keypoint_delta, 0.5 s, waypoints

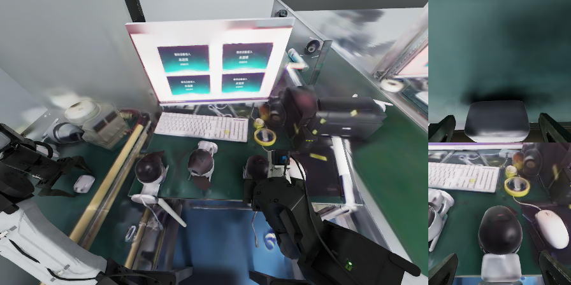R 130 389 176, 4 54 84, 100 -2 -4, 91. L -495 498 218, 33 94 -4, 11 0 99, 92. Camera 521, -2 79 62, 100 3 0

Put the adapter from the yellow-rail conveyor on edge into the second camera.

R501486502492493503501497503 L500500500501500504499500496
